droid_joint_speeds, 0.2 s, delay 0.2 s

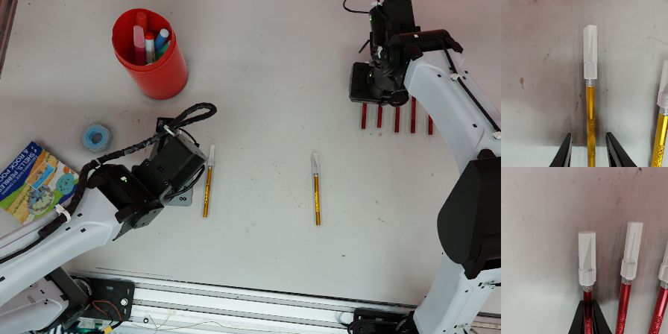R joints 14 128 99 -53 3 14, 450 -200 15, 15 -1 -99, 0 -100 1, 7. L joints -39 85 43 -35 -11 -40, 234 161 22, 29 2 -96, 5 -100 -1, 31. Camera 140 4 746, 18 2 -98, 11 -99 0

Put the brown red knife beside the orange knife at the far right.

[0.00, 0.00, 0.00, 0.00, 0.00, 0.00, 1.00, 0.01, 0.09, -0.02, 0.02, 0.01, 0.01, 0.65]
